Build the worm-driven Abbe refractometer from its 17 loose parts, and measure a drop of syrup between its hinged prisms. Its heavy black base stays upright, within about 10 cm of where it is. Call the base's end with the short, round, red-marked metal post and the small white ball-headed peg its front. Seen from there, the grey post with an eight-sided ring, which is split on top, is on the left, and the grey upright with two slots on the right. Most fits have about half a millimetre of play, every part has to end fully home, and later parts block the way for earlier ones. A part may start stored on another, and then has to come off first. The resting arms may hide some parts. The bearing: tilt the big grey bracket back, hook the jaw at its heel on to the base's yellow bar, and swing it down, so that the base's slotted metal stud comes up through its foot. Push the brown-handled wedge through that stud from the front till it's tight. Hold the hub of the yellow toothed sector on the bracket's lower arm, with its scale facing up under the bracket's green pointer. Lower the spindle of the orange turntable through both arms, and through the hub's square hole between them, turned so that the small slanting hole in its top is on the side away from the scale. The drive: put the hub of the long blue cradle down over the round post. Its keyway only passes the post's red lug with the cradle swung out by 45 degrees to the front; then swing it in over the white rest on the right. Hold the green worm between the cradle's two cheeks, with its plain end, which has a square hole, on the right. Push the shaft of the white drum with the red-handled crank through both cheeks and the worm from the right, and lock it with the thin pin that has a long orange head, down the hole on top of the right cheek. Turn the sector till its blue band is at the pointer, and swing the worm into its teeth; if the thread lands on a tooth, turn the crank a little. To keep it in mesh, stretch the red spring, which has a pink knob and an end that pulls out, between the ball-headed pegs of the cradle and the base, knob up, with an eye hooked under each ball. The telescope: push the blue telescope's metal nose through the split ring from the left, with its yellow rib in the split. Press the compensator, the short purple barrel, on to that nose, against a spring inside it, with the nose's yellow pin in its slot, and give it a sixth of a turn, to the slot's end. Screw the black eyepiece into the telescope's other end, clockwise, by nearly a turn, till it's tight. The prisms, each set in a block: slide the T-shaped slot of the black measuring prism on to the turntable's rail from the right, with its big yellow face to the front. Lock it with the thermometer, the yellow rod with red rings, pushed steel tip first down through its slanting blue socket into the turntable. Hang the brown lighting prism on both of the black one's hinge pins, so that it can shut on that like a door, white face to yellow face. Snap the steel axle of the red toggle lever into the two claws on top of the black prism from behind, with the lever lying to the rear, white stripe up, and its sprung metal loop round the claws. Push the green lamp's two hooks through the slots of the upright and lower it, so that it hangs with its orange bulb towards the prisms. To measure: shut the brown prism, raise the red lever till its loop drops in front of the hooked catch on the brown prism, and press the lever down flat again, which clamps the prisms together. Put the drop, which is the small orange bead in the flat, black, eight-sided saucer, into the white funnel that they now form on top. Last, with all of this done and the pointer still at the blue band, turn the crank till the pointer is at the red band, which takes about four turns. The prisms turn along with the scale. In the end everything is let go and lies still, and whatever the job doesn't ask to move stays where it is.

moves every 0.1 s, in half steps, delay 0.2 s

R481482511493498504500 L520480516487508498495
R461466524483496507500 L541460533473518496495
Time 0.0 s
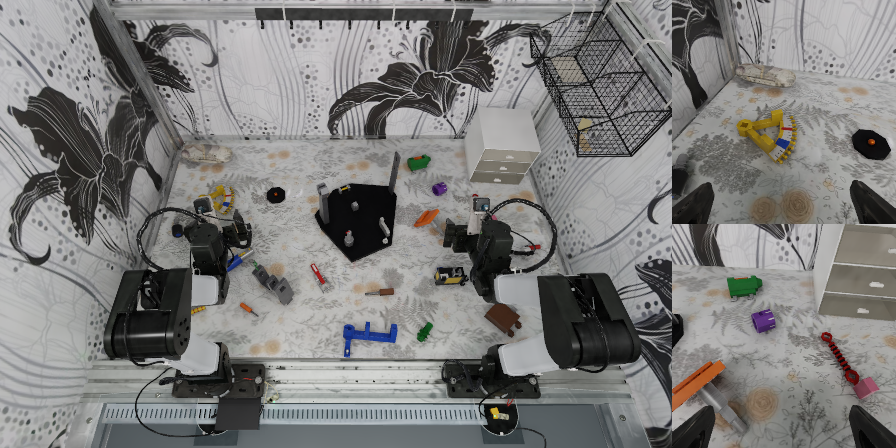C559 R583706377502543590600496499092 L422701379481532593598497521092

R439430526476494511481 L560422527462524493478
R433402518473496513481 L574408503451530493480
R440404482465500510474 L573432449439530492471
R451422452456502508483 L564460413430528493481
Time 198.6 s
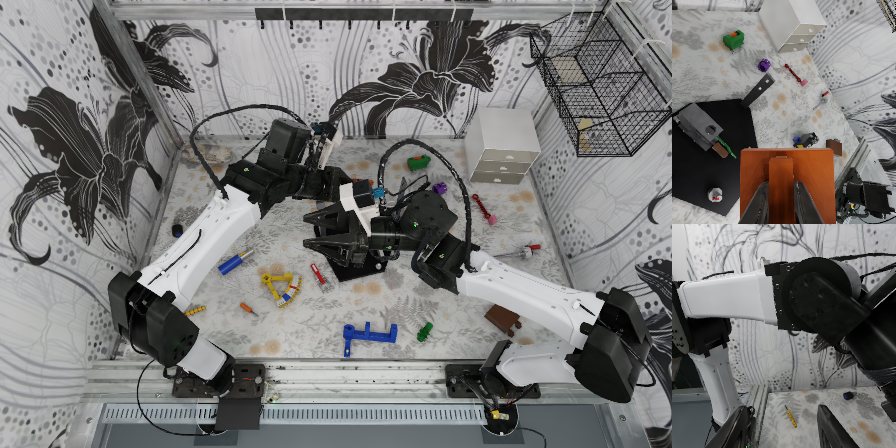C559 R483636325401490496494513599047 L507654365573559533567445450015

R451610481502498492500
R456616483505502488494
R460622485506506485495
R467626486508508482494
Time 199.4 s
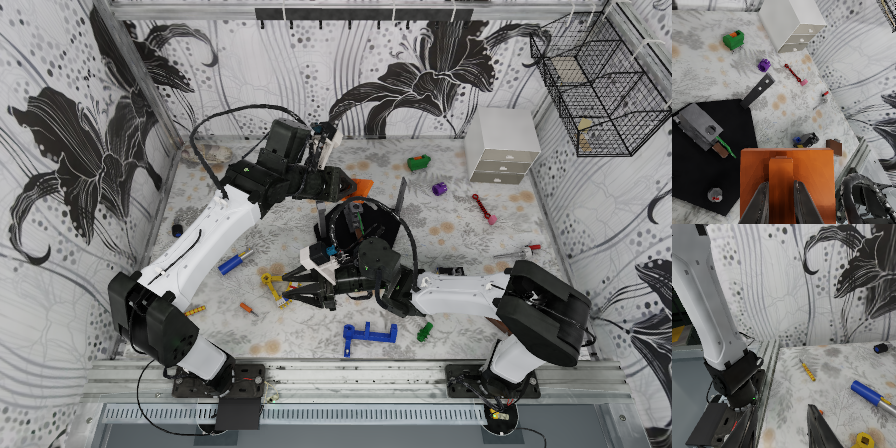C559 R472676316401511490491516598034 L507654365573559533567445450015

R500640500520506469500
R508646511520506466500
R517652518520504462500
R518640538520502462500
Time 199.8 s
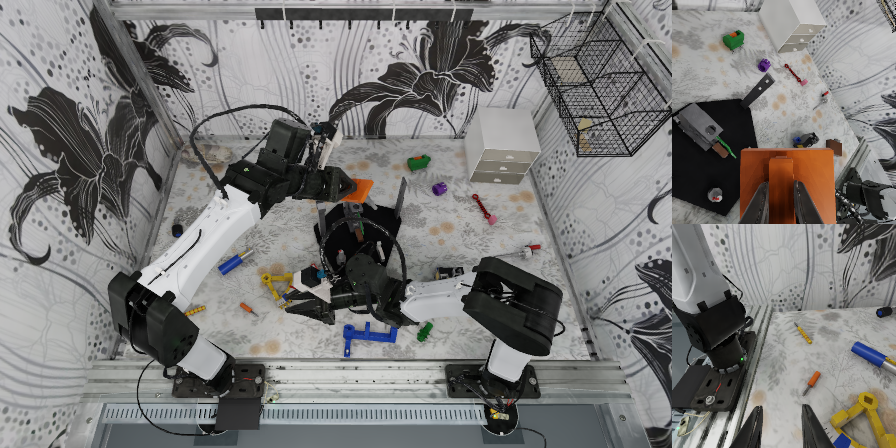C559 R472697315404526492495510599028 L507654365573559533567445450015

R519628556518500463500
R511594578516500471500
R500560591514500479500
R492532582509498488500
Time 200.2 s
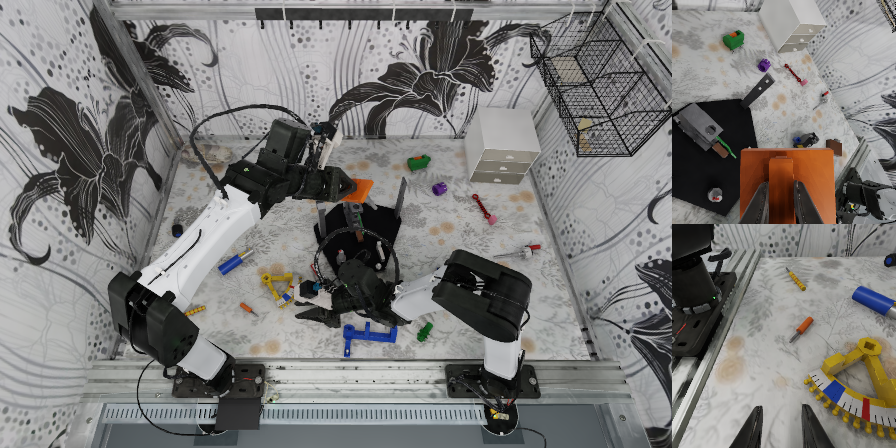C559 R476716322410544496497503600028 L507654365573559533567445450015

R492522568502494492500
R493520549499494494500
R494520540496494493500
R495518528496494493500
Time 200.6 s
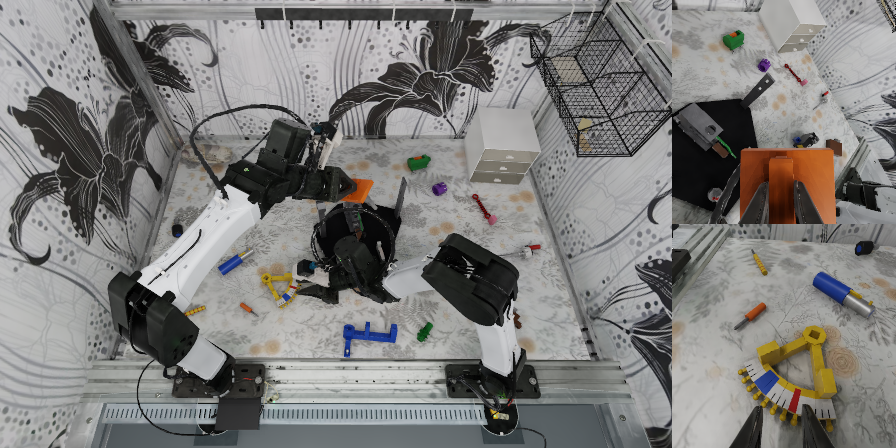C559 R474717337411546500498498600028 L507654365573559533567445450015

R495516523495494496500
R494518519495494496500
R496518518495496496500
R496520509495496496500
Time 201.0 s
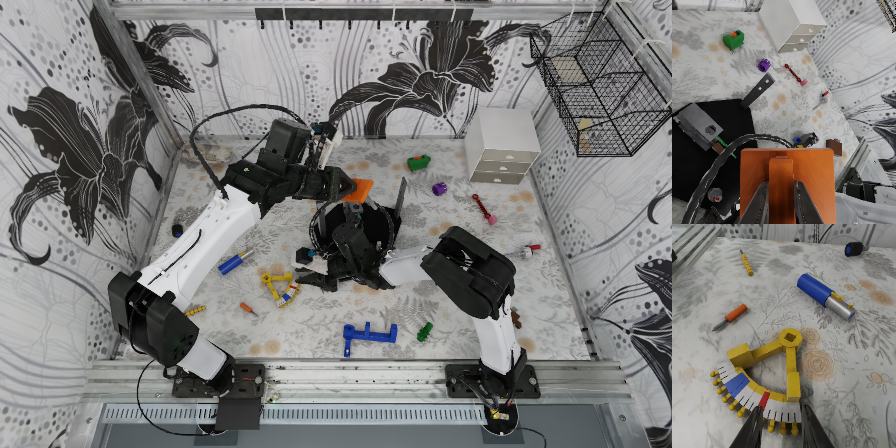C559 R474716343412547499497497600028 L507654365573559533567445450015

R496520502495496496500
R495520498495496496500
R495520498495498496500
R495520498
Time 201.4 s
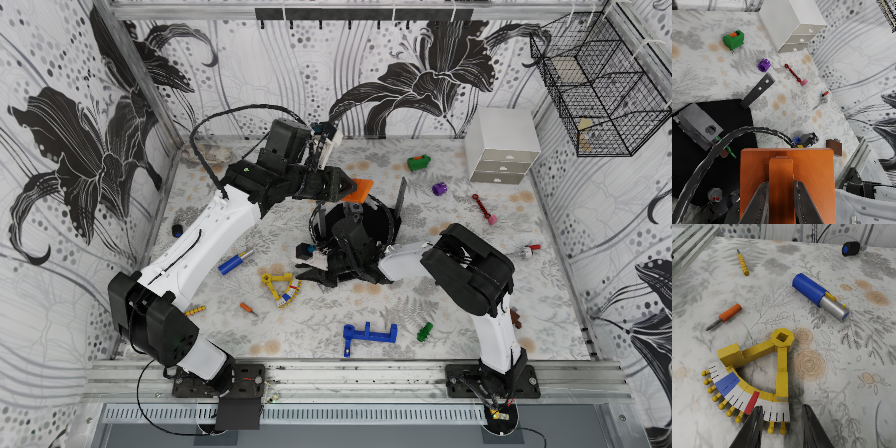C559 R474716344412547498496498600028 L507654365573559533567445450015

R496520500
R495518498
R495518498
R496520500
R496520500
R495520498
R496518500
R495518498
R496518500
R495518498
R496518500
R496518500
R495518498
R496518500
R496518500
R496518500
R495518498
R495518498
R496516497
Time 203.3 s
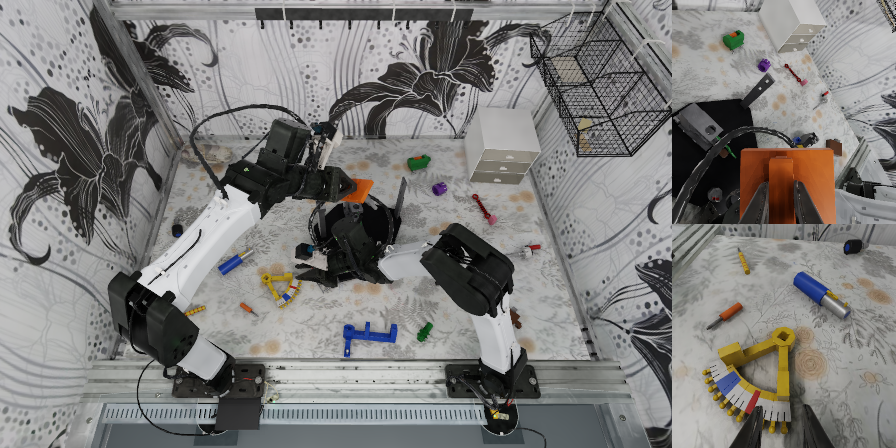C559 R474716344412548497496498600028 L507654365573559533567445450015

R496512500
R496510500
R495510498
R496512497
R497512499
R497512499
R496512497
R496512497
R496512497
R496512497
R496512497
R496508500
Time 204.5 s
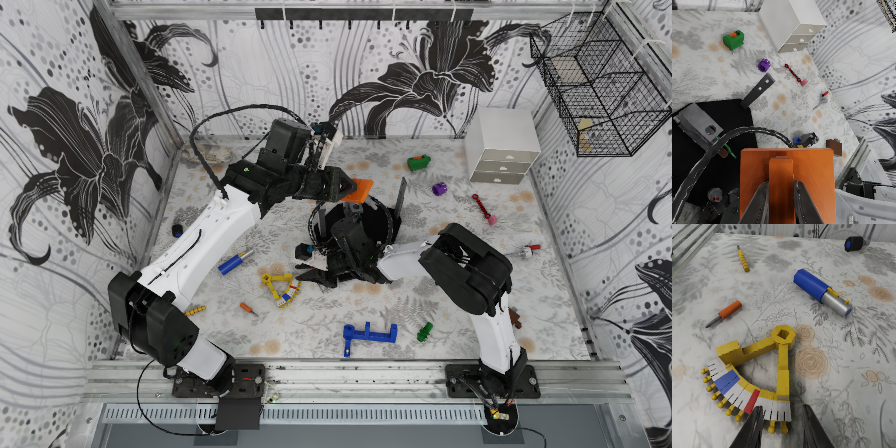C559 R474717344413548497496499600028 L507654365573559533567445450015

R496502502
R496498502
hold
hold
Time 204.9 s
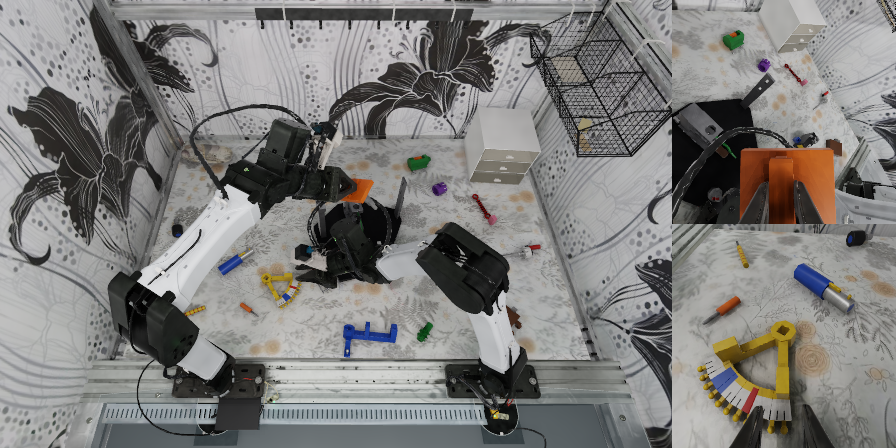C559 R473718344413549497496499600028 L507654365573559533567445450015

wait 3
R487506498
R477510496
R473512496
R472510495
R476508497
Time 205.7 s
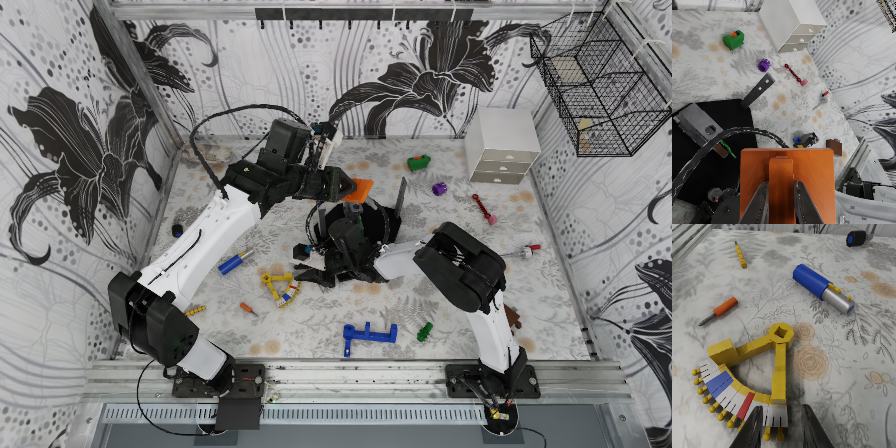C559 R471720344413549496495500600028 L507654365573559533567445450015

R479506503
R482504505
R482504505
R481502506
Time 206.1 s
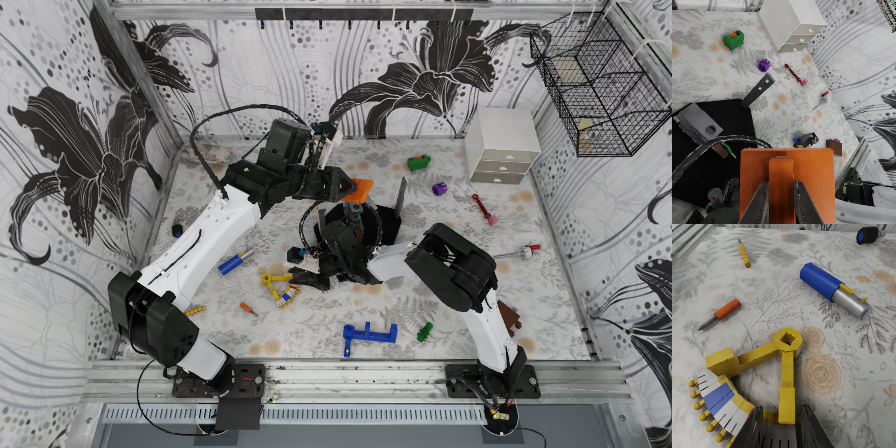C559 R468722343413549494494501600028 L507654365573559533567445450015

R482502505504504503500
R488500507504504503500
R490498507504504503500
R494496506504504503500
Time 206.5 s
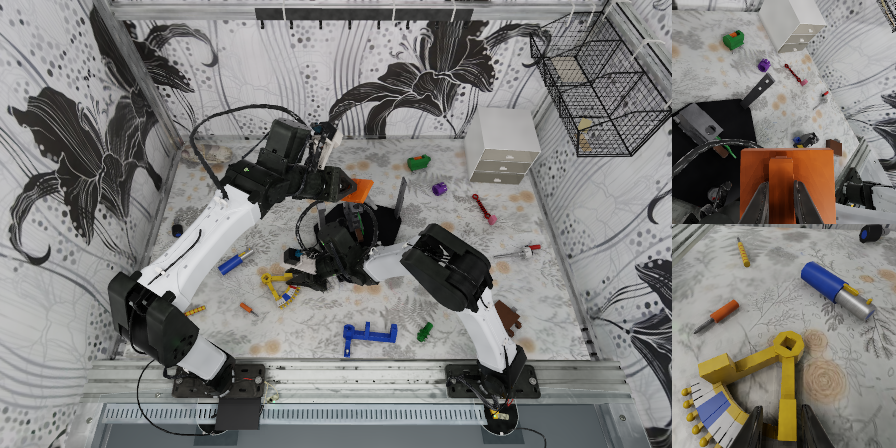C559 R467722343413549494493501600028 L507654365573559533567445450015

R494496506
R496498505
R496498505
R496498505
R496498505
R496498505
R496498505
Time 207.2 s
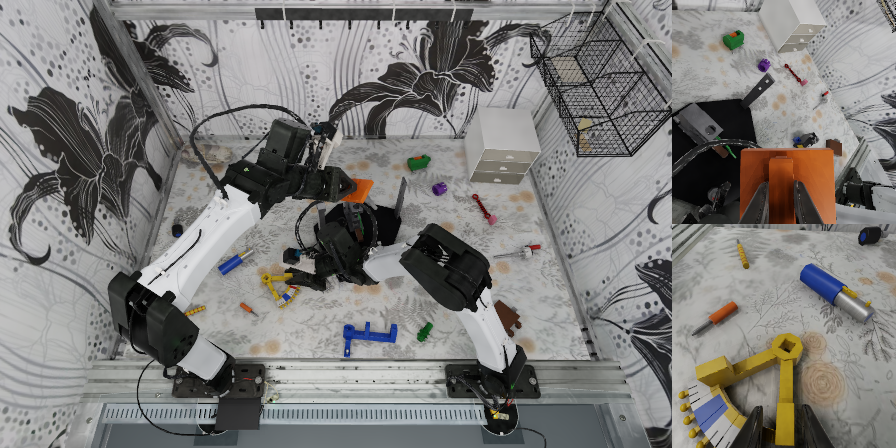C559 R466722343413548494494500600028 L507654365573559533567445450015

hold
hold
hold
hold
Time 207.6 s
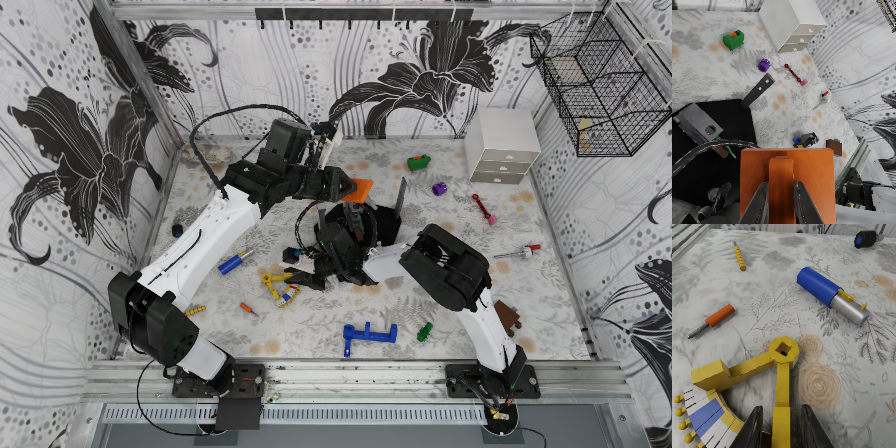C559 R466722344412548496495499600028 L507654365573559533567445450015

R500502500500502500472
R499502498499500498472
R501502497499500498490
R502502499499500498491
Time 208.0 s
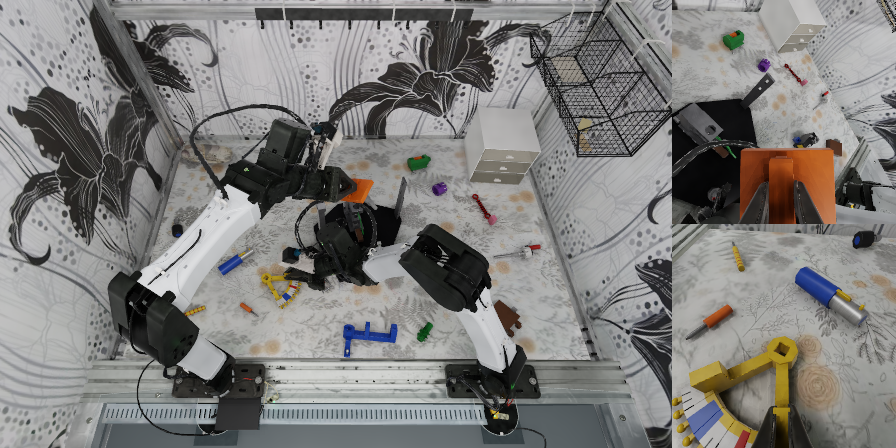C559 R466722344412548496495499600010 L507654365573559533567445450015

R502502499499500498490
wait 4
R497472504 L505476509503502505490
R496442509 L508450519506504511490
R487402505494498497490 L510462544516516530490
R479360500491496496490 L505496559522524549490
R493340465478492494490 L497556561521532568490
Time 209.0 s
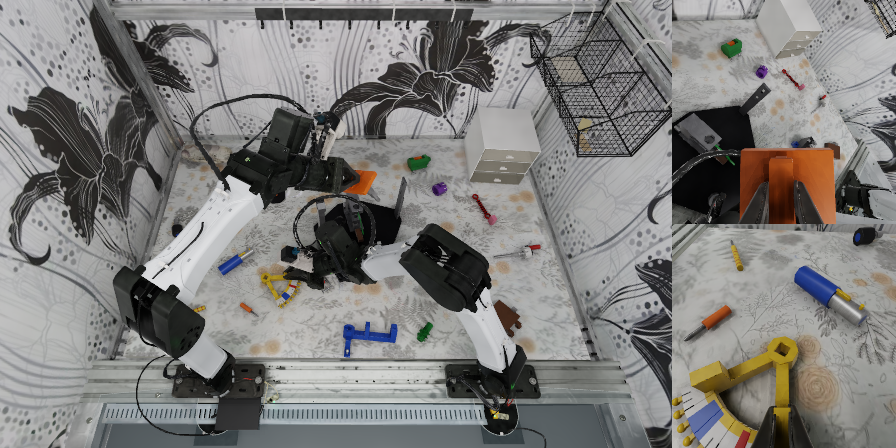C559 R465721345414551495495502600010 L510645370573558535566449445015

R513346427464488488490 L487600555518536579490
R547388386449486478490 L477620537513540579490
R568424365439484472490 L473618526513542575490
R586446360434486467490 L473604513510536561490
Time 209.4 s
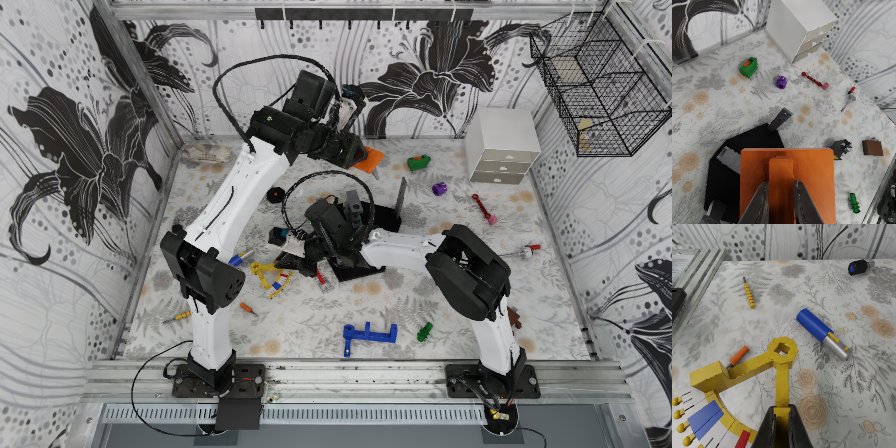C559 R463699340416553488493512599010 L513652384560573534567477429015

R594452360434488467490 L476590506506530549490
R604456361434490467490 L482572501503522535490
R610458363434490467490 L488560502501514522490
R616458371435494469490 L490550499500508516490
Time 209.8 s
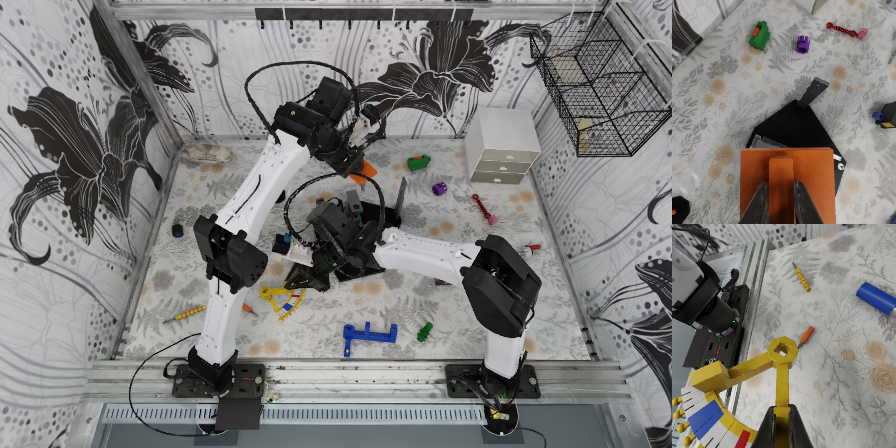C559 R474692322427560469494540592010 L511665388546584529558496419015

R623458379436498471490 L494548497500504512490
R631458390439504472490 L494526497501502506490
R636456403441508475490 L495506496
R624466464463518491490 L494486494505502502490
